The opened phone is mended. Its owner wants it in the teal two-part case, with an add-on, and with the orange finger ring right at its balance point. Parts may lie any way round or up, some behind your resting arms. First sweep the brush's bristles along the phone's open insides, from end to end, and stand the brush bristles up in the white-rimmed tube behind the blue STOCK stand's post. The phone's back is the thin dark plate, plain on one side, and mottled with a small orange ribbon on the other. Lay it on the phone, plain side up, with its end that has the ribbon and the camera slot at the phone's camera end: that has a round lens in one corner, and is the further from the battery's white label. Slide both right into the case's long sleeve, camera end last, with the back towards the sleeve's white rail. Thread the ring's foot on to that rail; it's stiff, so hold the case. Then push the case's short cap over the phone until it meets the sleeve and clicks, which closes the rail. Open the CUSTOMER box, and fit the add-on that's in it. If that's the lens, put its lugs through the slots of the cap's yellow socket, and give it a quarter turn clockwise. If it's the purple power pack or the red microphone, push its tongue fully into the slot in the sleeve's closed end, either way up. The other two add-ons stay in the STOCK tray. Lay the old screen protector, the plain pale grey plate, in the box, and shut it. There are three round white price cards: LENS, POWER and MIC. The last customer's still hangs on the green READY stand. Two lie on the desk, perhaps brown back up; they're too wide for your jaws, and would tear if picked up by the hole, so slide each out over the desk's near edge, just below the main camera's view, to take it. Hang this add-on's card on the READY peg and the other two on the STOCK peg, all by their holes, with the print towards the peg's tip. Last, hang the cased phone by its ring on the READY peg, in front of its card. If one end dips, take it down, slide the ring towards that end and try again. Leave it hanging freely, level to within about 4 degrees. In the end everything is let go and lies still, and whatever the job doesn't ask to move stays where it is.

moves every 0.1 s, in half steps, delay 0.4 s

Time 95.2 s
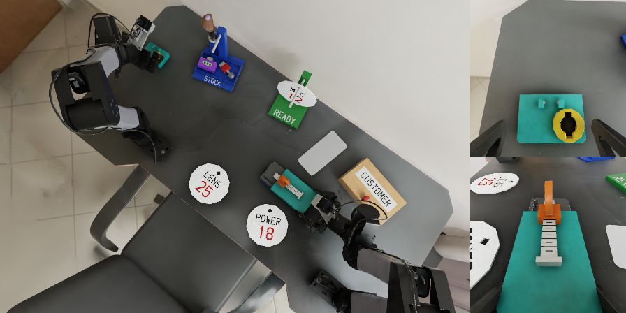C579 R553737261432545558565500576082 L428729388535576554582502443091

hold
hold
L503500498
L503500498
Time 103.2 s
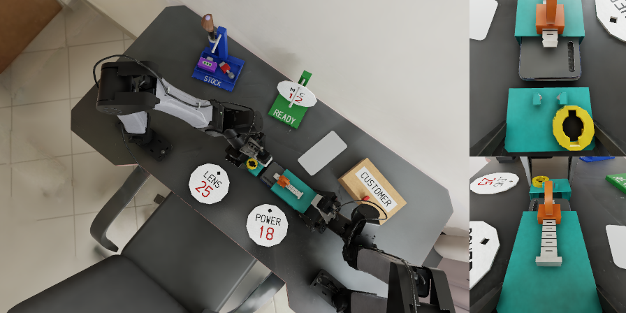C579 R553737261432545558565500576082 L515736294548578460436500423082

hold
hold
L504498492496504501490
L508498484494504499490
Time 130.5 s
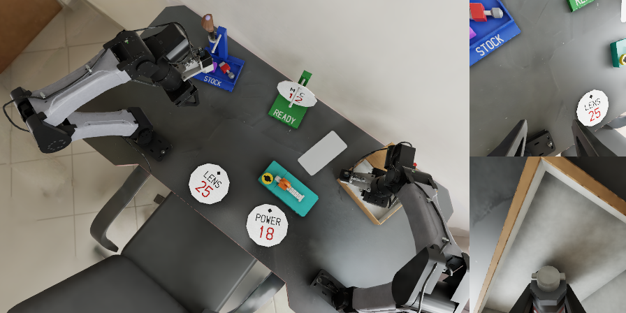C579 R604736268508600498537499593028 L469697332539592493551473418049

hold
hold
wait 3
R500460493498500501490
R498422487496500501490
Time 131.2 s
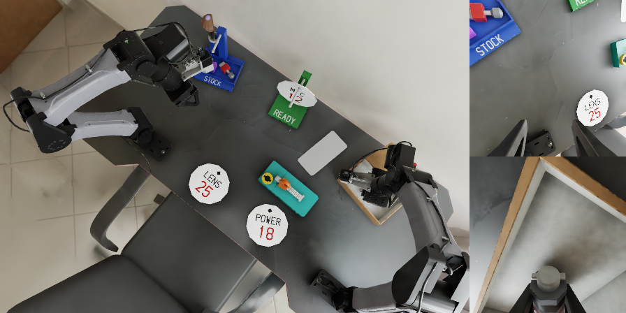C579 R604736268508600497537500593028 L469697332539592493551473418049

R498402487
R499394488
R498394484503500498490
R498394487505500496490
R478406494506488495490
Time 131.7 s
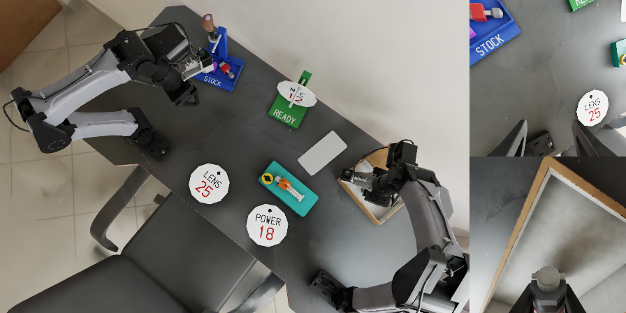C579 R604733268506600495537503593028 L469697332539592493551473418049

R460418500508474497490
R422428506505458496490
R398432514503448498490
R378434522503444498490
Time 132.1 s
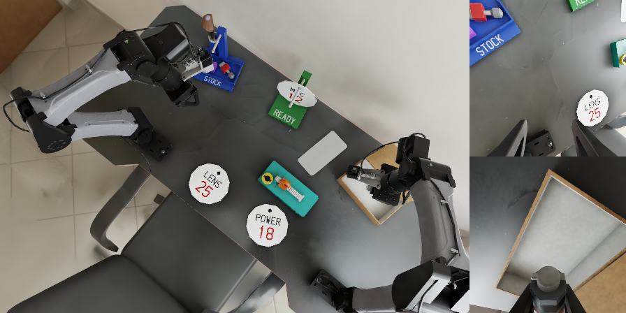C579 R603720269506600494537503593028 L469697332539592493551473418049

R374440525503444498490
R374450522502446499490
R374464522499450498490
R374478522498452497490
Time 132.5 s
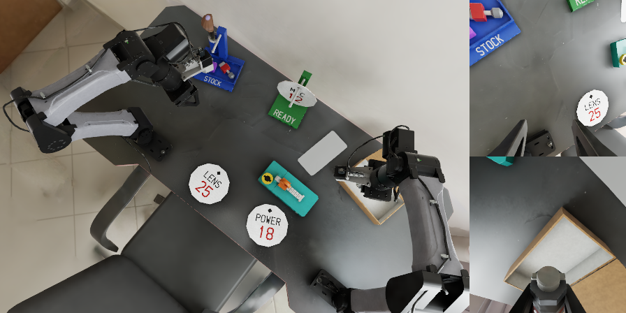C579 R588712272507600496515503599028 L469697332539592493551473418049

R372484524498452497490
R374488525498452497490
R373494528500452497490
R375508527500452497490
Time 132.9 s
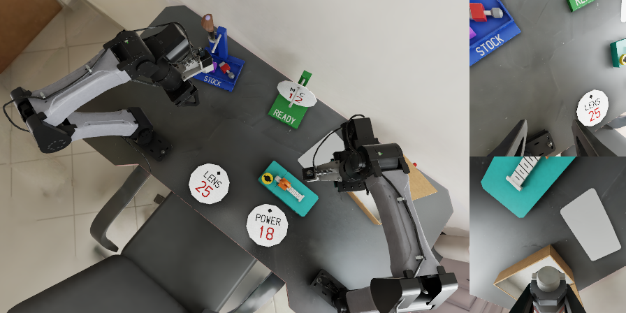C579 R565706278507600500487501599028 L469697332539592493551473418049

R375518527500450497490
R378534527500450497490
R380546530502448499490
R389560536506450501490
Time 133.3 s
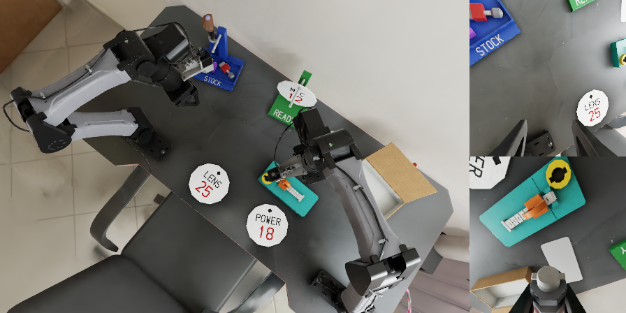C579 R545706283507600502466501594028 L469697332539592493551473418049

R393568544510452503490
R412570539511456502490
R423568538512460503490
R448566527510468503490
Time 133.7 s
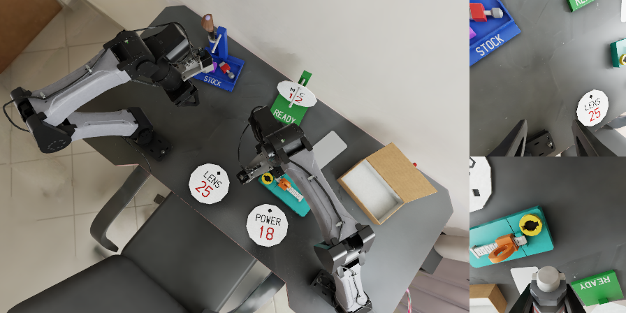C579 R521715289506600504441500581028 L469697332539592493551473418049

R461564525510474503490
R474544522510482503490
R483532518510488503490
R487528512508492501490
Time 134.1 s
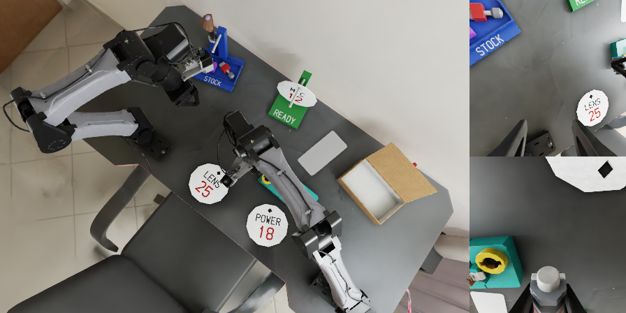C579 R510729292506600503427502568028 L469697332539592493551473418049

R492528506506494501490
R492520506506494501490
R490516507506496501490
R490506510506496501490
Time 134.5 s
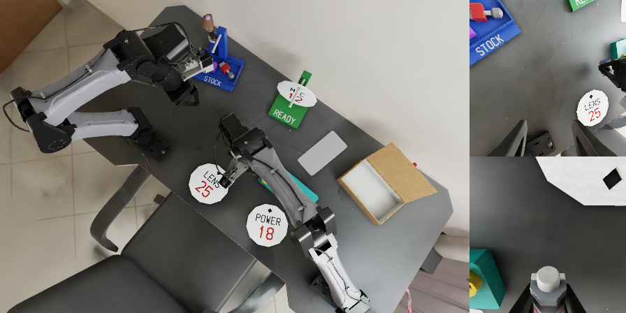C579 R508735293505600504424501565028 L469697332539592493551473418049

R489504508506496501490
R490504507506496501490
R490504507506496501490
R490504507506496501490
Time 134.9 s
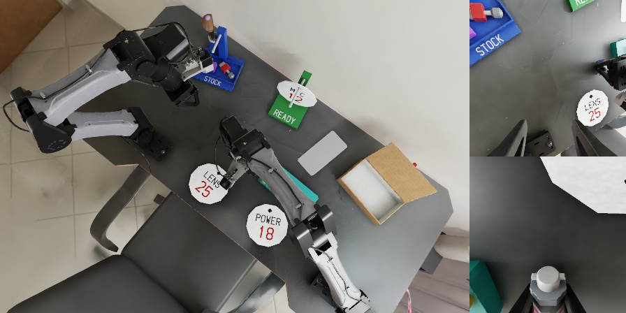C579 R509738292506600503424502565028 L469697332539592493551473418049

R490504507506496501490
R490504507506496501490
R492504509506496501490
R495504506
R504504502
R510504500
R510502500
R509504498
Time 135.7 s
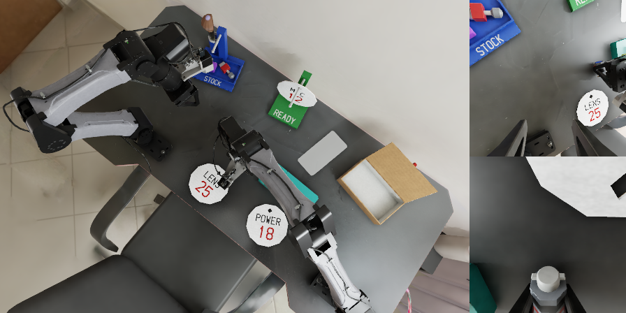C579 R507738293504600506423499564028 L469697332539592493551473418049

R504500499499502498523
R501496502500500500523
R503498500500500500518
R504500499
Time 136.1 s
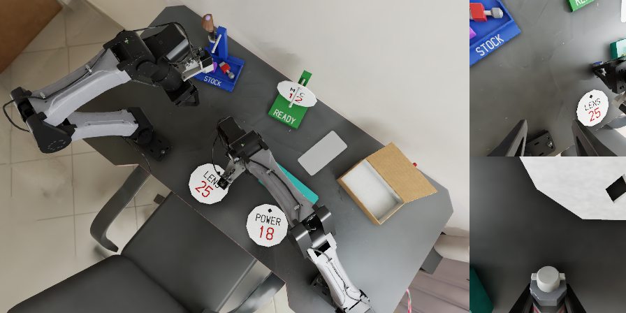C579 R506738293504600506422499563028 L469697332539592493551473418049

R504500499
R504496499
R502488503
R502488503
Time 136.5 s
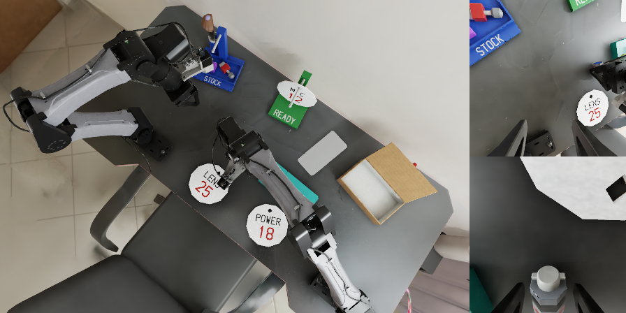C579 R506738293504600506422499563050 L469697332539592493551473418049

R510466493496502498500
R514442482491504494500
R508420487496506498500
R504414489500510503500
R502444479499512506500
R495464476499514508500
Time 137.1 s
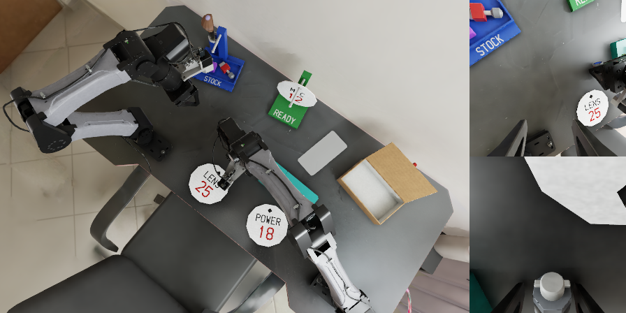C579 R506737293504600506422500563050 L469697332539592493551473418049

R486458465499520516505
R469428466508526527505
R463396451512536539508
R460382437512544546506
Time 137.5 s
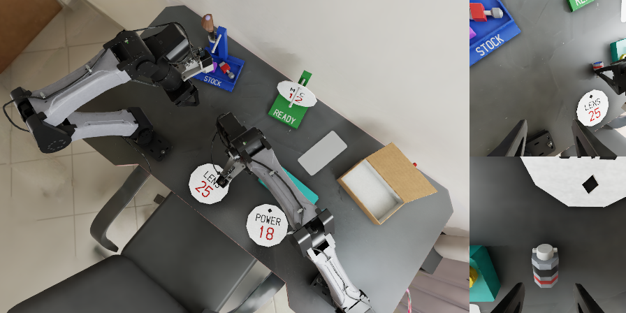C579 R506731293504600506423499564050 L469697332539592493551473418049

R467382427511554552510 L507504492499500506500
R472388423509562556507 L515508486498500511500
R495402426506570558512 L532512476499496516500
R508408434506576561508 L546514471499492518500
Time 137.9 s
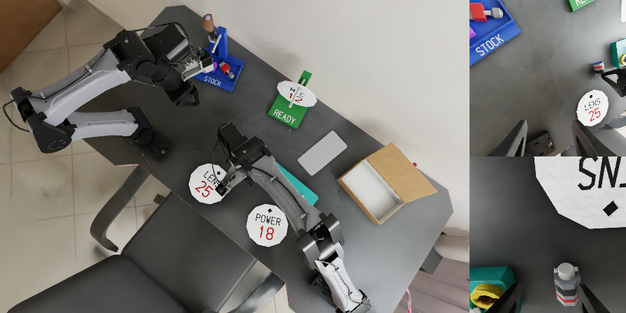C579 R507729282499600503432498573060 L469697332539592493551473418049

R527418442505580564513 L567524452495486524500
R538424451505582566509 L587532442495478526500
R562438466503586570514 L599540423492476529500
R576448478504588572510 L605546413488472531500
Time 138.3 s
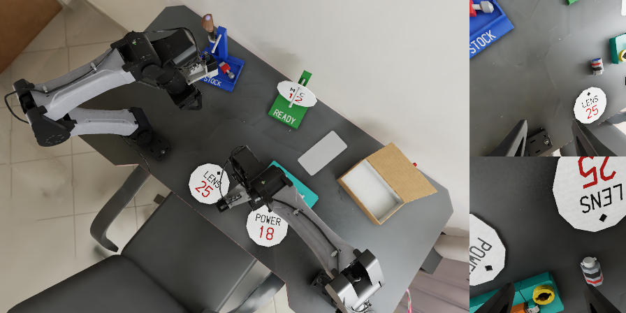C579 R510719266483598506457487589074 L473699327531594489550474418049

R590468497504586572505 L597554407485470536500
R594480512506582571500 L587558402483470540500
R591490534508574564500 L574558402484472542500
R583496547511564557500 L566558405484474545500
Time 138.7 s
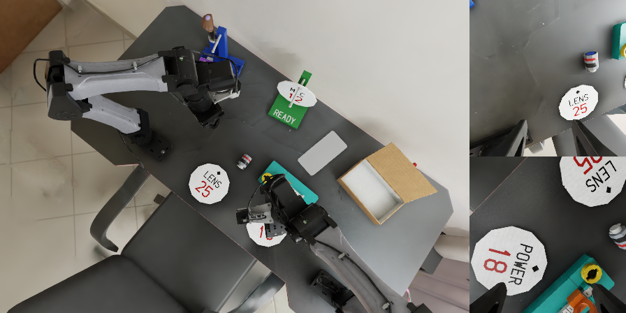C579 R524717253465593516500483599091 L485706313511598483558480421049

R567500555513550548500 L553552420486478541500
R559506558513542540500 L536548435490480540500
R543504553515530534500 L521544454493484528500
R532510549515524526500 L518544467494490515500
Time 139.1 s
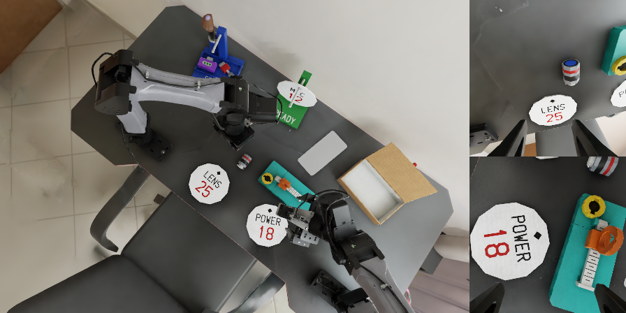C579 R544723252455584531546492589092 L501716299493597477569488429049

R511514534512512519500 L494548485498494514500
R498516524511504514500 L482554496501496514500
R488494524513500510500 L482540506504496512500
R485474526514498509500 L481528514506496511500
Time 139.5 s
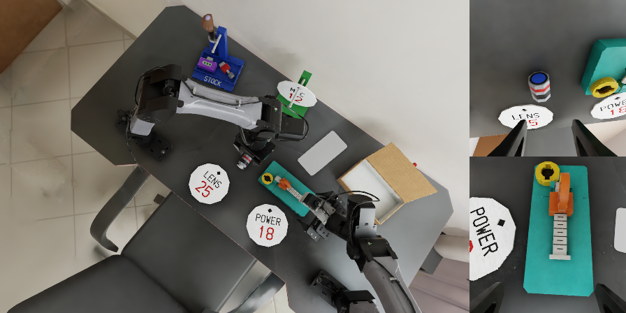C579 R554730255453579539563499578092 L509722293484595472575493434049

R486464528516498508500 L484520512507496510500
R490464527514500509500 L484520509506498508500
R489466526514500509500 L484520509506498508500
R491466524514500509500 L484520509506500508500
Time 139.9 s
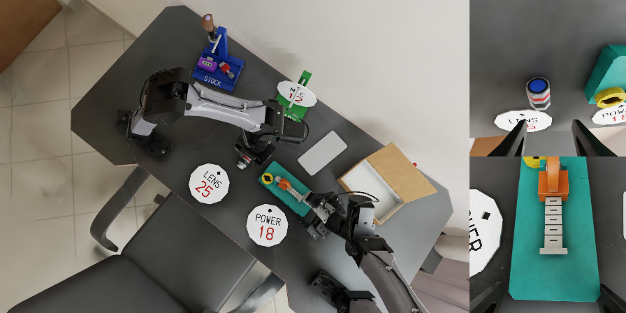C579 R555736256452578540565501576092 L509726292482594472576495436049

R491466524514500509500 L484520509506500508500
R490468523512498509500 L484520509506500508500
R493470520510500507500 L483520508504498509500
R494472519509500506500 L486518505503498508500
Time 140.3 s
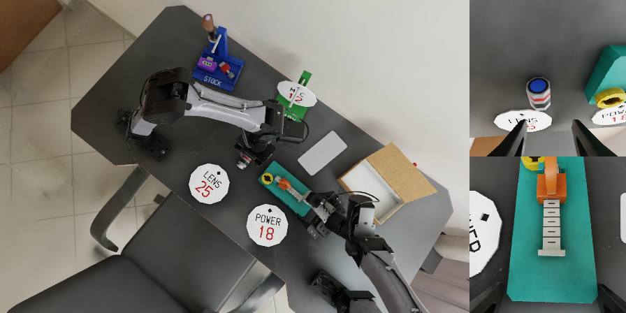C579 R555735256452578541565500576092 L509726292482594472577495436049

R498476517510500503500 L491512504
R499480516508500501500 L497506502
R500488510
R501496504
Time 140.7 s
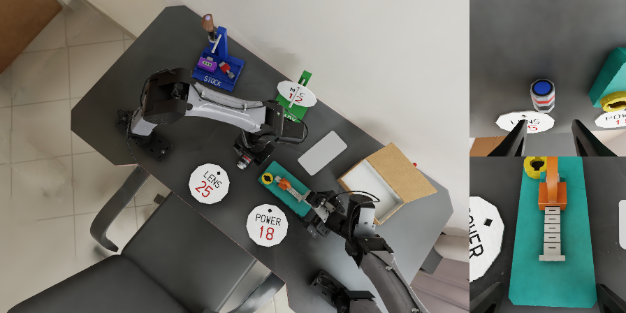C579 R554734257450576542565501576092 L508727293480594473577498436049

hold
hold
hold
hold
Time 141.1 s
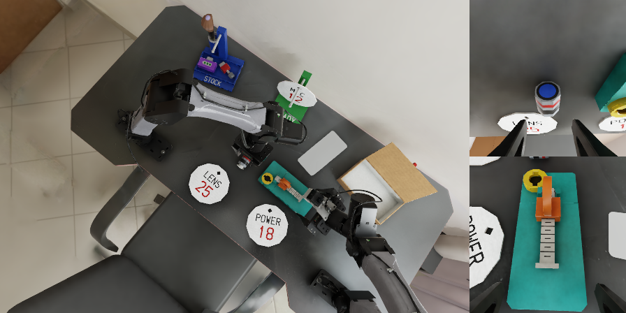C579 R554731259449573544564499576092 L507729293479594474577500436049

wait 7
R501512494494500499500 L504514499500498497500
R503522490490500500500 L507528500499496496500
R501528492487500500500 L506538498500494497500
R501534492487500500500 L506540498499494498500
R500538493492500499500 L504534499
R499536496499502498500 L502528499500496500500
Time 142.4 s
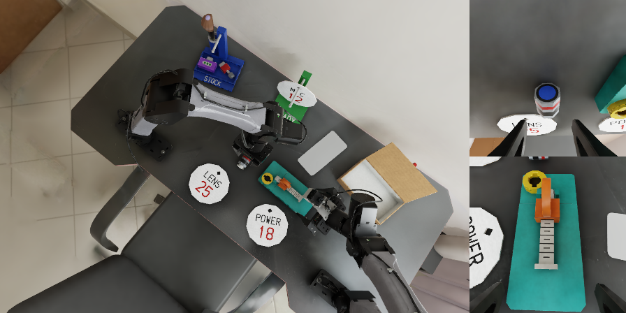C579 R554731259449573545564499576092 L507730293479594474578500437049

R499530496 L503514498
R500530490 L505506496
R500530487494502499500 L505500496
R500530487492502499500 L502500496
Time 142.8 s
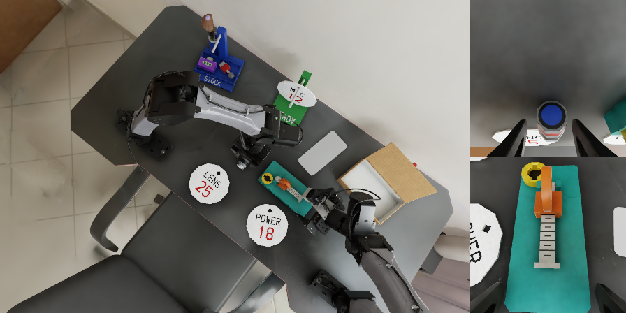C579 R554733259449574543565501576092 L506736294479594474579501439049

R501530484492502499500
R501530484492500499500
R501524484493500498500
R500516487
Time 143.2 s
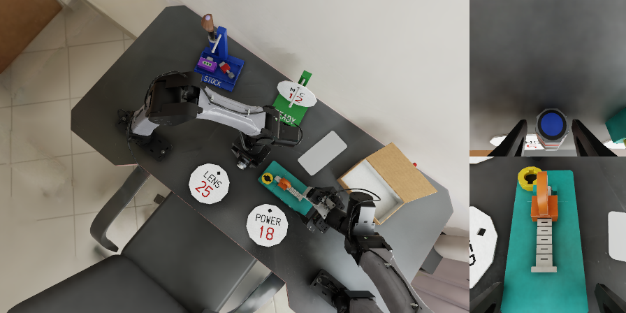C579 R554733261449573545565499576092 L507737294479594474580501440049

R500508493
R500504497
hold
hold
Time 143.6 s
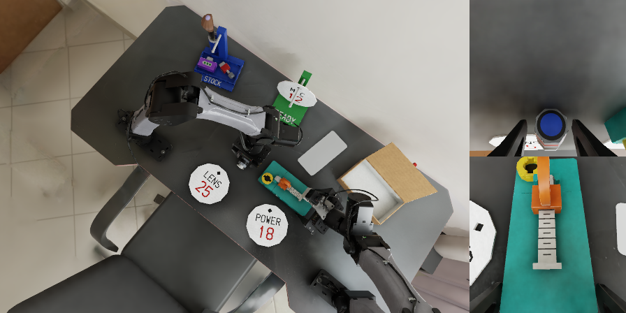C579 R554736259449574544565500576092 L507737294480594474580500440049

R499500498498500501474 L499498498498500501462
R499500498498500501474 L500498500498500501462
R499500498498500501484 L500500500498500501480
R499500498498500501484 L499498498500502500484
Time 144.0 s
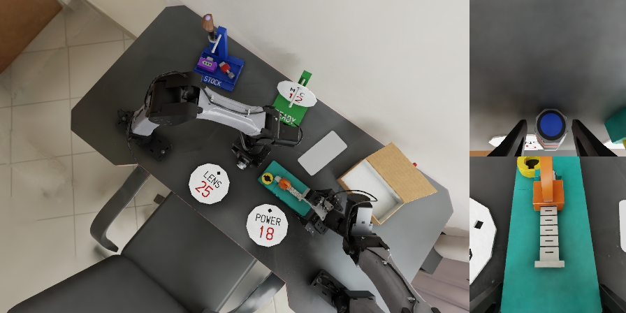C579 R554737259449575543565500576092 L507737294480594474580500440049

R499500498498500501484 L500498497500502500484
L499498498498502501484
hold
hold
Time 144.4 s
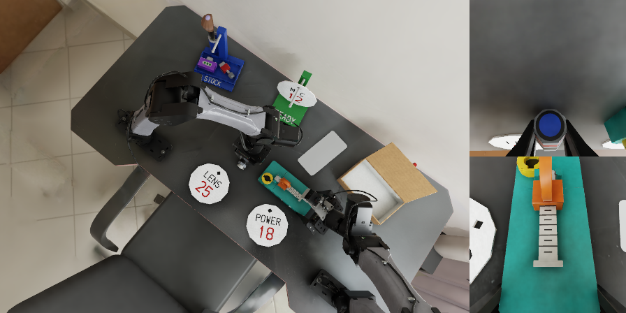C579 R554737259450575543565500576082 L507737294480594473580500440028

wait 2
L498460501500500500490
L495422504502502499490
L506412511513504490490
L516412518524506479490
L531418524545508456490
L546418525559510435490
L562410519570510420490
L574406519574506409490
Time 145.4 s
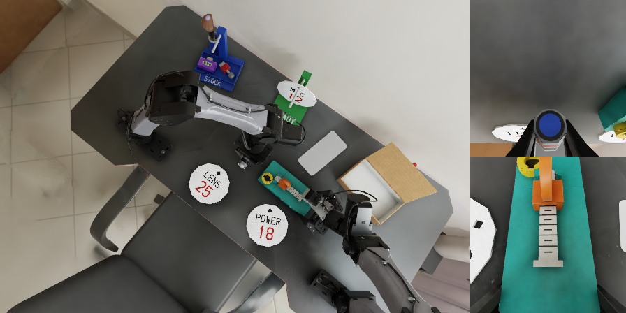C579 R554737259450575543565500576082 L508732294480595476579502439028

L587408519575502403490
L594406519573498400490
L595406516570498400490
L595402513567498399490
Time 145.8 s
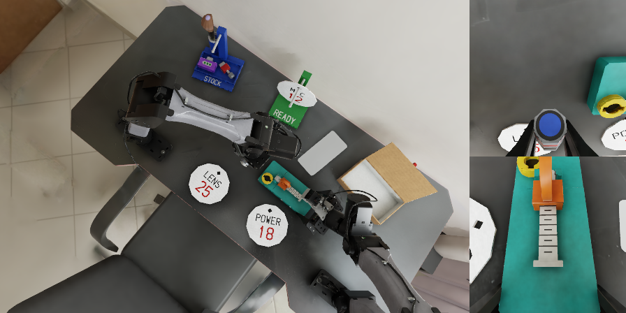C579 R554737259450575543565500576082 L511724293504600504572500431028

L587412512562500403490
L579422508557500407490
L569426508549498415490
L561426504543498420490
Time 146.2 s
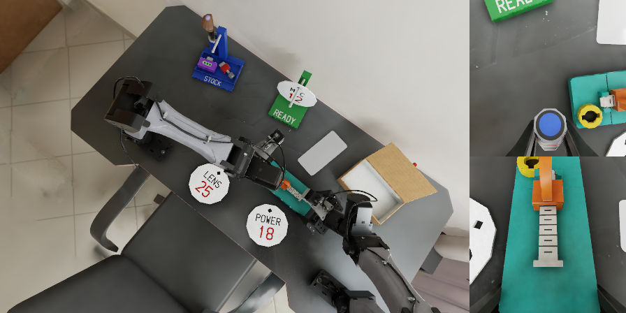C579 R554737259450575543565500576082 L518720292536587534565502424028

R500500507502506499490 L552432503534498429490
R501502514502512496490 L541444504533496438490
R500504517500516497490 L532452503529496446490
R502504519502520496490 L527454502524496449490
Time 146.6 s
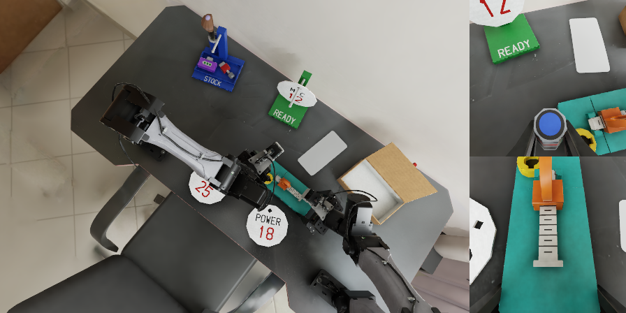C579 R554737259449575543565500576082 L524719292561563549561503421028

R506506521501522494490 L518462504519496458490
R508508521501526494490 L516466505515494464490
R513510520501526492490 L514472505509492468490
R516512521501528492490 L509478506505492474490
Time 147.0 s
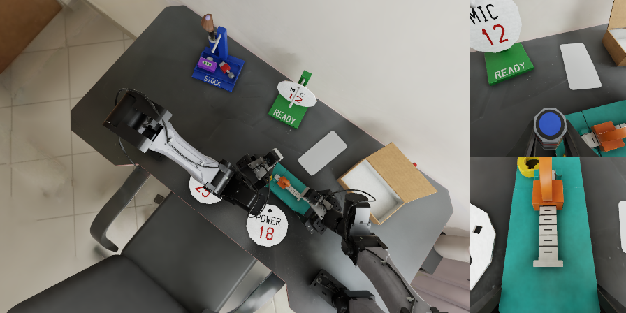C579 R553737260450575544568502573082 L527720292571545553557506418028

R516514518500528493490 L505486506502492476490
R515516516498528494490 L504490505500492477490
R518516511498524494490 L505486504498492477490
R520516507498520494490 L507484502493494480490
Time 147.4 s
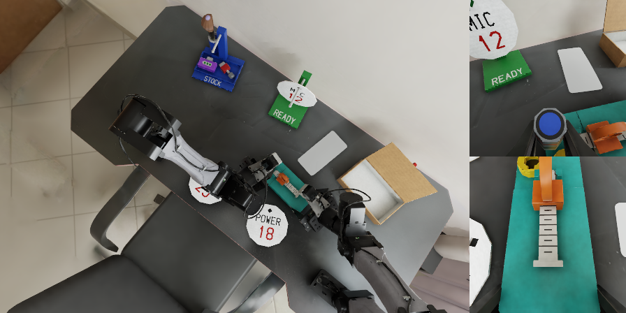C579 R551737261453575547573503568082 L529723292574539554556509417028

R522516506498518494490 L504484502492496483490
R524516505498518494490 L501486502494496485490
R522516503498516491490 L501486502495496486490
R522516503498516491490 L500486503495496486490
